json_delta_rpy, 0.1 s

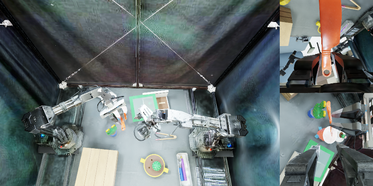R 49 -9 348, 10 63 -77, 60 58 56, 29. L 53 79 286, -54 -52 -66, 45 -84 29, 20. Camera -210 -10 1220, 43 -1 -90, 2 -100 2

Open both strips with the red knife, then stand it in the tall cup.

{"right": {"grip": 0.46}, "left": {"position": {"x": 4.0, "y": -3.7, "z": -0.1}, "rotation": {"roll": -0.3, "pitch": 0.9, "yaw": 0.5}, "grip": 0.00}}
